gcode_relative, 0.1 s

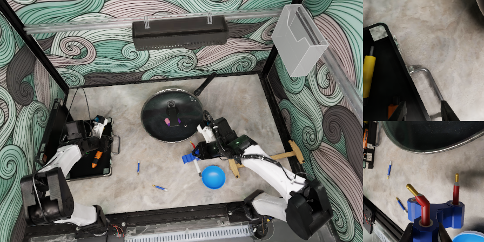R 225 -103 142, 23 60 -77, 24 -80 -55, 24. L 357 292 79, 54 -31 -78, -39 -92 9, 38. Camera -116 -31 968, 52 -2 -86, -9 -100 -3

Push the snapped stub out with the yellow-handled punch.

T1 G91 G1 X0.0 Y0.0 Z0.0 A0.0 B0.0 C0.0 S0.0
T2 G91 G1 X4.9 Y9.9 Z-1.0 A2.2 B-0.5 C-0.4 S36.1
